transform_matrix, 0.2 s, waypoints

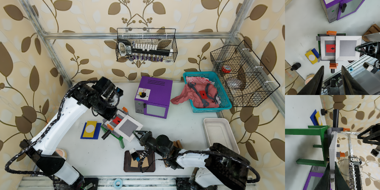R 221 7 162, 58 81 -12, 7 9 99, 7. L 268 120 276, 24 -17 -96, -60 -80 -1, 40. Camera -123 -40 907, 63 1 -78, 0 -100 -1
right matrix: -0.811 0.071 0.580 0.221 0.584 0.094 0.806 0.007 0.002 0.993 -0.118 0.162; gripper: 0.007
left matrix: 0.766 -0.598 0.236 0.268 -0.574 -0.801 -0.168 0.120 0.290 -0.007 -0.957 0.276; gripper: 0.040

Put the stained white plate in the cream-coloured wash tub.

right matrix: -0.801 0.125 0.585 0.193 0.598 0.112 0.794 -0.034 0.034 0.986 -0.164 0.168; gripper: 0.000
left matrix: 0.758 -0.605 0.244 0.268 -0.570 -0.796 -0.204 0.121 0.318 0.015 -0.948 0.278
